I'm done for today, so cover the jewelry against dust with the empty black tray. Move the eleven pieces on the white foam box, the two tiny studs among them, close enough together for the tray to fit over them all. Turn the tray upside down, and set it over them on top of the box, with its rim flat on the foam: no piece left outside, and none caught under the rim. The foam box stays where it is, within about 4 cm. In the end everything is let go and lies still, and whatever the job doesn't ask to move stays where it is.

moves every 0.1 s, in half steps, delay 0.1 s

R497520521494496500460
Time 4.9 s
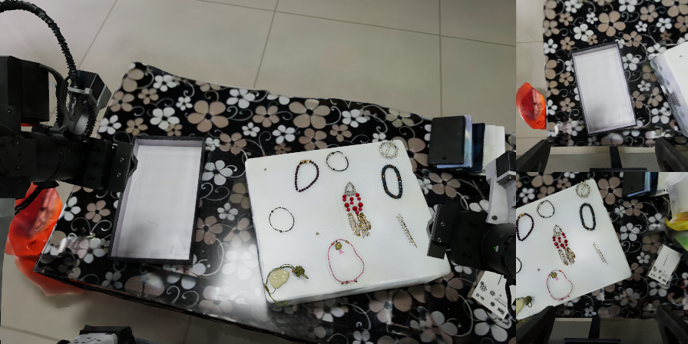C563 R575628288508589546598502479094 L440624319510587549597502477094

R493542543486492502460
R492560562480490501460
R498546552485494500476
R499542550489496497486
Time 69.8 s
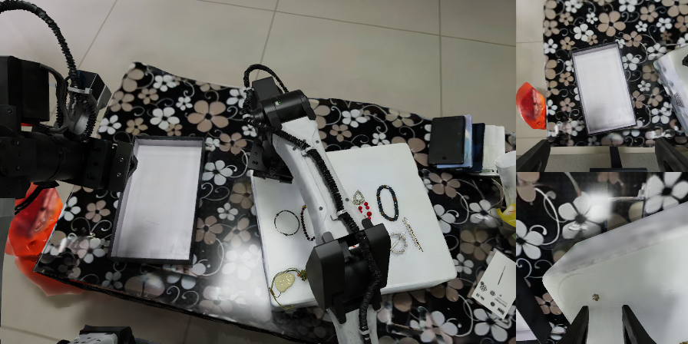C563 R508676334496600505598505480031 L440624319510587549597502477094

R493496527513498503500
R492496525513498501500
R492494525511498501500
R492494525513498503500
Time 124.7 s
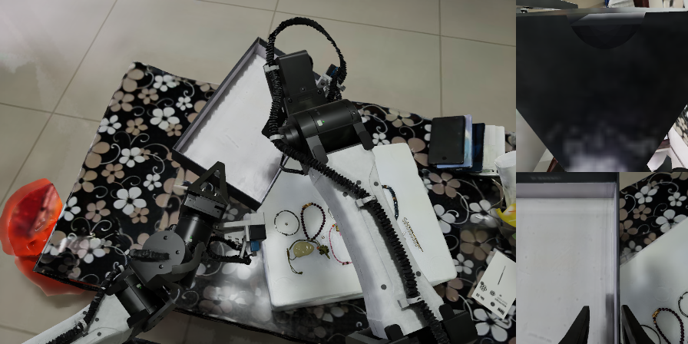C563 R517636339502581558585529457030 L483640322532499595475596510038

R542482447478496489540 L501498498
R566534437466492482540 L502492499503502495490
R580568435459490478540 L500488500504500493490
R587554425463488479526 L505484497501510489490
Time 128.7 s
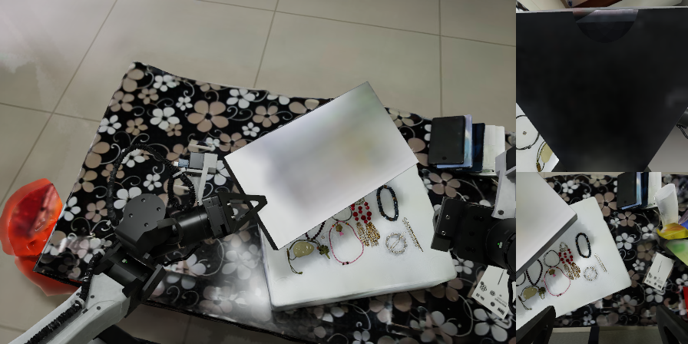C563 R576624290513585551597500477094 L503644307593507535517404476038

R488532485486494508500 L549510460464540495490
R488532485486494508500 L535500470476530496490
R488530485486494508500 L530498473480528495490
R488530485486494508500 L525492479485528492490
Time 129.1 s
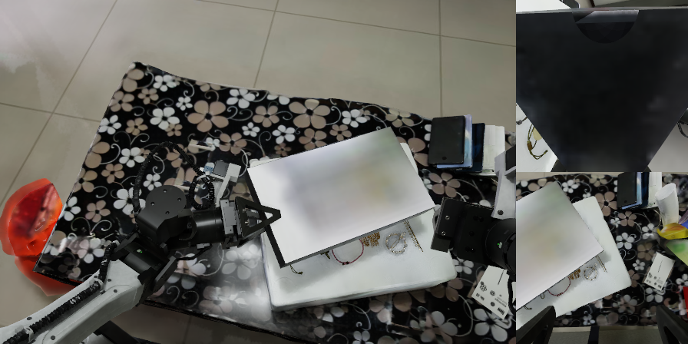C563 R576625290512585551597500477094 L508650303597514518515401495038

R490526486488496508500 L526494483487528491490
R493522489489496507500 L521486486494522491490
R493522489489498507500 L516478490502516491490
R493522489489498505500 L513474494508512492490
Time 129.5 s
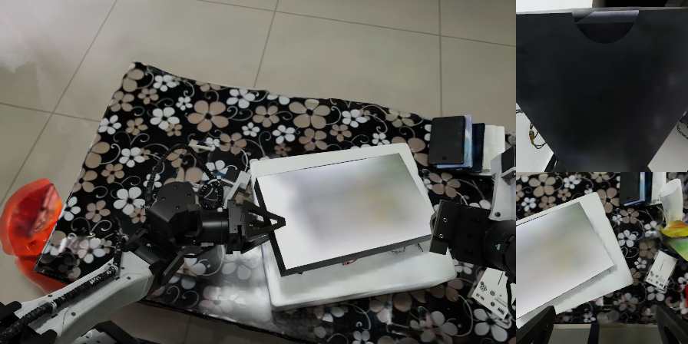C563 R575625290511586550598500478094 L511655300599515507515401507038

R495522489489498505500 L512482497508510492490
R495522489489498505500 L512490499507510494490
R495522489489498505500 L510494497507508494490
R495522491489498505500 L509496495507508494490
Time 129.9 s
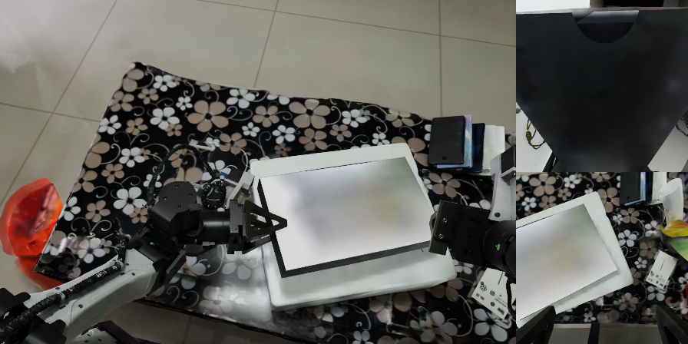C563 R575625290511586549598500478094 L511655300599513504513401507038

R495522491489498505500 L507492496507508494490
R496518493491498505500 L507492494505506497490
R496518493493498504500 L504492493505506497490
R497518495493498504500 L504492493505506497490
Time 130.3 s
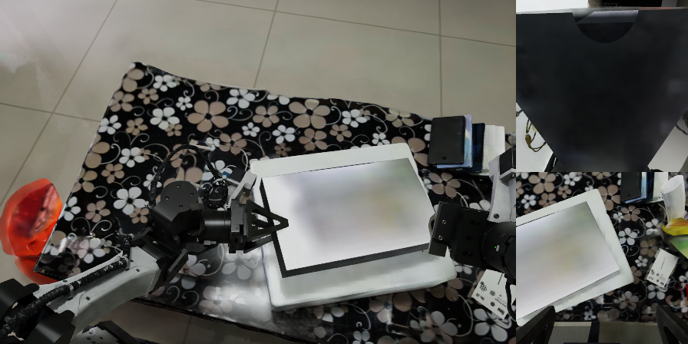C563 R575626289510587548598501479094 L512656300599512503512401506038

R497516495493498504500 L503492495505504497490
R497512497495498503500 L505494495504504499490
R497512497495498503500 L505496495
R497512497495500503500 L505498495
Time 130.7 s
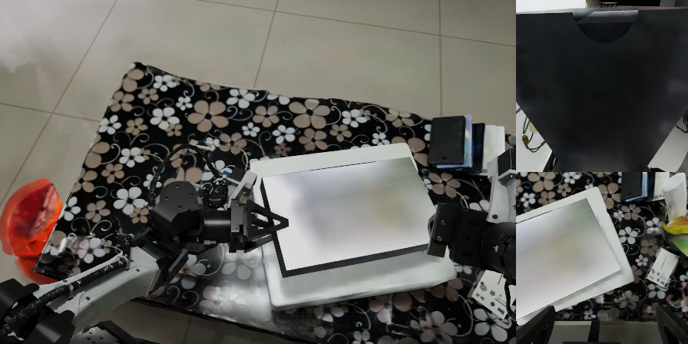C563 R575627289510587548598501479094 L512655300599511502511401505038

R497512497495500503500 L503498495
R497512497495500503500 L503498495
R499512496495498503500 L503498495
R497512497495498503500 L503498495
R497512497495498503500 L503498495
R499512496495500503500 L503498497
R499512496495500503500 L503498497
R499512496495500503500 L503498497
R499512496495500503500 L503498497
R499510496495500503500 L503498497
R499510496
R499508498
R500506500
R500506500
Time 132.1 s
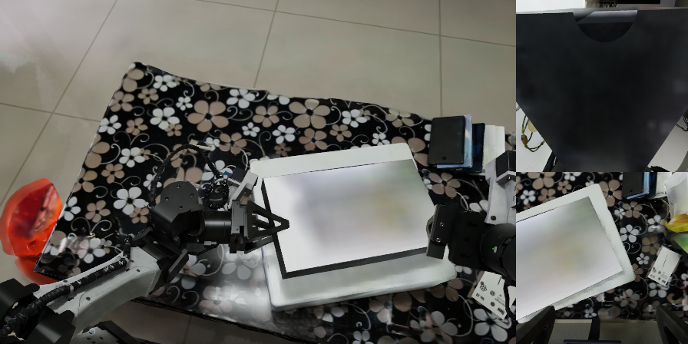C563 R574627288509588547598501479094 L512655300599511502511401504038

R500506500
R500504500
R500504500
R500504500
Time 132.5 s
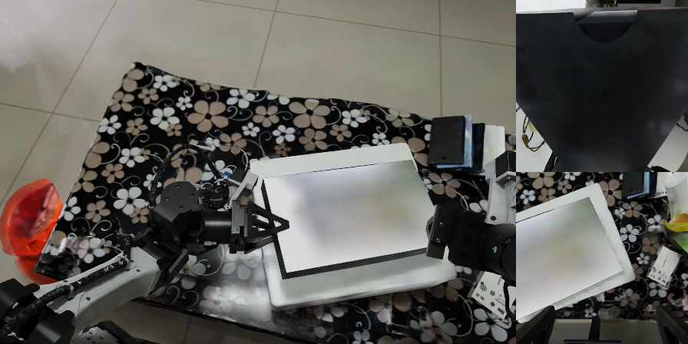C563 R574627288509588547598501479094 L512655299599511501511401504038

R500504500 L501496502
R500504500
R500504500
R500504500
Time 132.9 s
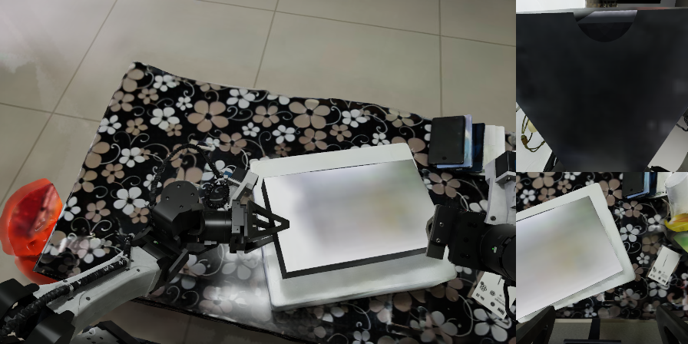C563 R574628288509588546598501479094 L513655300599511501511401504038

R500504500
R503520526488500503492 L502520501504502499490
R503536551481500505492 L502542501508502498490
R506542567476500504484 L504554501512502497490
R503538572476502502484 L499550496512500497490
R504530567477504498484 L495540491511500495490
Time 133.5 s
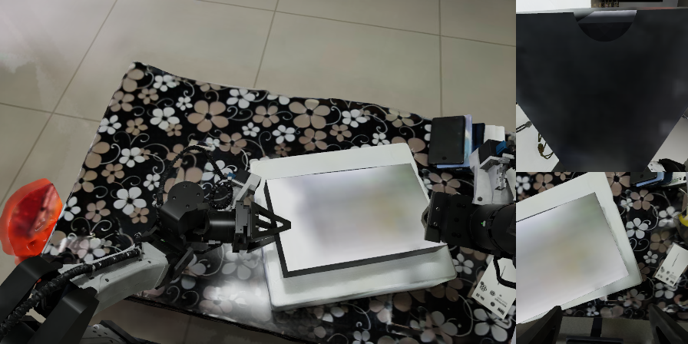C563 R575635296503593536598505480077 L514661301599512500512401504038

R506526561479504497484 L495530491509500495490
R506542552475506499484 L495520491509500495490
R506554546473506499484 L494512491505500497490
R503554541472504497484 L493508489
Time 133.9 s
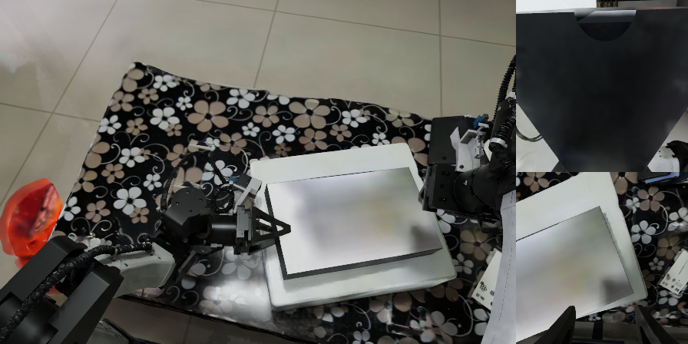C563 R576642307500597525598505480053 L514665301599511500511401501038

R502558529472504497484 L493510489
R500552515476502496484 L493512489
R501548504478504496484 L492514488
R501540502481502497484 L492514488
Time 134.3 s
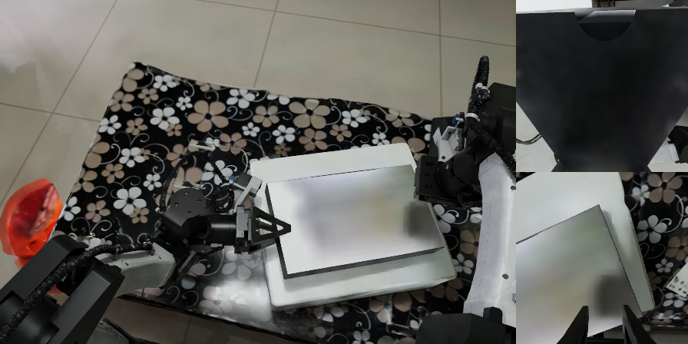C563 R576652313498599513598504479029 L514664301600510501510401499038

R501538502482502496485 L492516488
R500534500486502495489 L492514488
R499526496490502494495 L493516489
R497524497492500494500 L492516488
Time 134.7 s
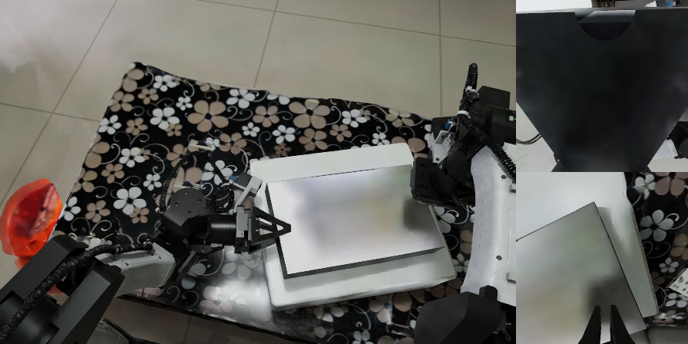C563 R576657313497600507597504478008 L514664301600510501510400499038

R498524501496500493500 L492516488
R499522504498500492500 L492516488
R502520506500500492500 L492516488
R502512508502500491500 L491516488
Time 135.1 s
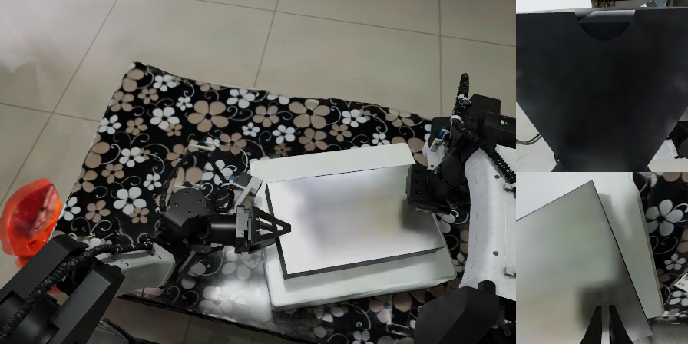C563 R575662311496600502597505478007 L514664301600510501510400499038

R503504510504500491500 L494512491
R503498510504500491500 L497506497
R502494508504500491500
R502494506502500491500
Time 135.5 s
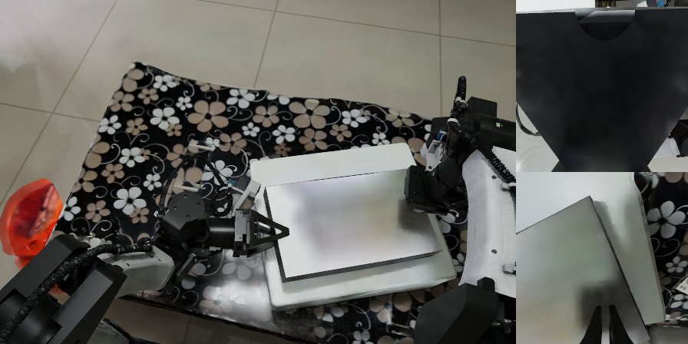C563 R575663312496600503597505478007 L513666300599510500510401500038

R501494504502500491500
R501494504502500491500
R501494504502500491500 L498502499
R501494504502500491500
